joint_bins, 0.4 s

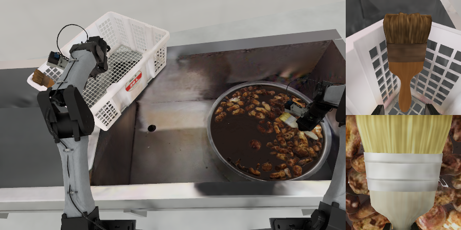R joints -23 162 105 -33 1 -63, 415 -477 -216, -1 0 -100, 64 -77 -1, 19. L joints 3 151 138 -70 -69 -84, 512 481 115, 0 93 -36, 100 1 3, 40. Camera 1 -2 693, 49 10 -86, 0 -99 -12

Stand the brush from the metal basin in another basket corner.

128 129 128 128 128 128 0 128 125 124 131 128 129 111
